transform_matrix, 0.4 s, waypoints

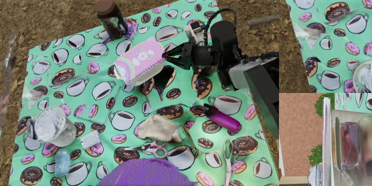R 478 9 72, 8 100 -5, 3 -6 -100, 5. L 278 449 310, 47 1 -88, -1 -100 -1, 93. Camera -1 -204 724, 45 35 -82, 17 -94 -30
right matrix: 0.997 0.025 0.077 0.478 -0.076 -0.056 0.996 0.009 0.030 -0.998 -0.054 0.072; gripper: 0.005
left matrix: 0.884 -0.005 0.467 0.278 -0.010 -1.000 0.007 0.449 0.467 -0.011 -0.884 0.310; gripper: 0.093

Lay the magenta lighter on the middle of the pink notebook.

right matrix: 0.994 0.020 0.106 0.489 -0.105 -0.059 0.993 -0.005 0.026 -0.998 -0.056 0.073; gripper: 0.034
